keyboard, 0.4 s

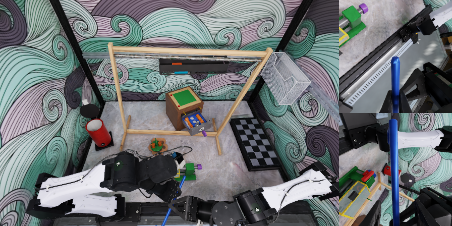R 17 609 110, -91 35 22, -38 -92 -10, 43. L 26 600 148, 59 81 -3, 67 -51 -54, 9. Camera 888, 0 76 65, 100 0 0

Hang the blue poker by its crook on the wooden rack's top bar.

R> a6 f2 w1 q1 L> a1 f1 x9
